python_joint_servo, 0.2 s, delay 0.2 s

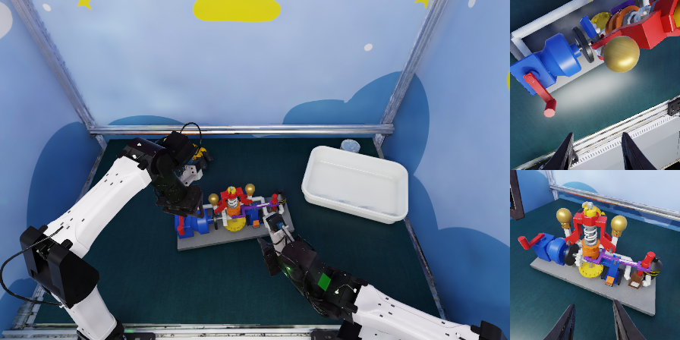R joints 56 48 29 -6 23 9, 221 -92 189, 79 48 -39, 52 -85 1, 34. L joints -28 101 104 -85 15 -13, 279 104 212, -1 -28 -96, -28 -92 27, 46. Camera -125 -58 883, 64 -1 -77, -1 -100 0
right.servo_j([0.986, 0.833, 0.498, -0.101, 0.398, 0.165])
right.gripper.move(0.034)
left.servo_j([-0.490, 1.768, 1.810, -1.492, 0.270, -0.229])
left.gripper.move(0.046)

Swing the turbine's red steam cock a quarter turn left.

right.servo_j([0.979, 1.233, 0.470, 0.292, 0.571, 0.269])
left.servo_j([-0.587, 1.637, 1.594, -1.323, -0.007, -0.460])
